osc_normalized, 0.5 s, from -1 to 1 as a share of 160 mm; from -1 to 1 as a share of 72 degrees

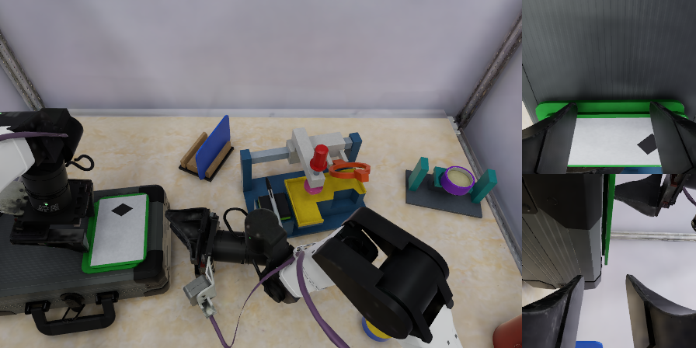R 355 156 108, 11 99 -1, -3 1 100, 38. L 334 317 123, -4 24 -97, 99 13 -1, 69. Camera 8 5 719, 61 -2 -79, -1 -100 2

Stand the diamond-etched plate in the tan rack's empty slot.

[-0.001, 0.000, -0.002, 0.000, 0.002, 0.003, 0.13, 0.006, -0.048, -0.002, 0.000, 0.000, 0.000, -0.60]
